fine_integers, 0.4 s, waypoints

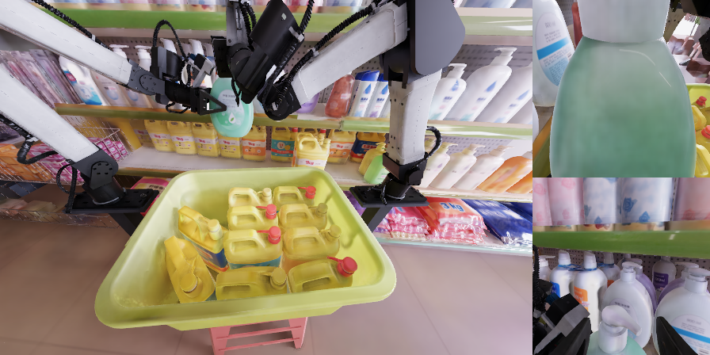R 169 55 517, 94 25 22, 25 -97 3, 58. L 204 102 381, -6 -97 -22, -100 5 6, 62. Camera -326 -5 495, 79 -5 -61, -5 -100 2
16881,5452,51699,-18354,-2664,-23137,5765,20415,10155,38087,13524,-13522,10152,6164

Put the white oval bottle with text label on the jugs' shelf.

19041,-2887,50822,-19316,-1867,-23273,6634,21181,12311,22577,13483,-13736,10410,2130
